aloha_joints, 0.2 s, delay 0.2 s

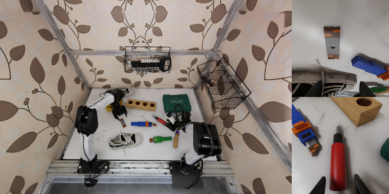R joints -5 92 30 7 -42 -43, 319 -214 41, 47 64 -60, 79 -61 -3, 45. L joints -20 119 97 -75 16 -48, 336 141 91, -19 -22 -96, 51 -86 9, 54. Camera -123 -57 912, 63 1 -77, 1 -100 -1
[-0.342, 2.074, 1.691, -1.305, 0.276, -0.845, 0.58, -0.086, 1.613, 0.530, 0.114, -0.740, -0.753, 0.48]

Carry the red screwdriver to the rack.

[-0.334, 2.101, 1.702, -1.347, 0.204, -0.832, 0.59, 0.064, 1.570, 0.789, -0.347, -0.484, -0.734, 0.48]
